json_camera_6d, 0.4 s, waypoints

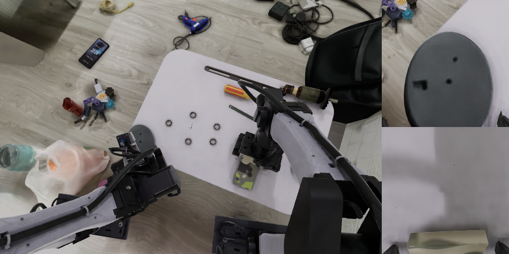R 176 97 638, -3 48 88, 92 36 -16, 79. L -149 82 653, -16 -43 89, 95 -32 1, 92. Camera 667, -6 -24 -97
{"right": {"position": [0.176, 0.097, 0.638], "rotation": [0.392, -0.800, 0.454, 0.919, 0.357, -0.164], "gripper": 0.079}, "left": {"position": [-0.149, 0.082, 0.653], "rotation": [-0.275, -0.845, -0.459, 0.949, -0.316, 0.013], "gripper": 0.092}}

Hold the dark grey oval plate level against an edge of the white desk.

{"right": {"position": [0.176, 0.097, 0.638], "rotation": [0.391, -0.800, 0.454, 0.920, 0.357, -0.164], "gripper": 0.078}, "left": {"position": [-0.147, 0.088, 0.664], "rotation": [-0.257, -0.854, -0.453, 0.953, -0.301, 0.026], "gripper": 0.092}}
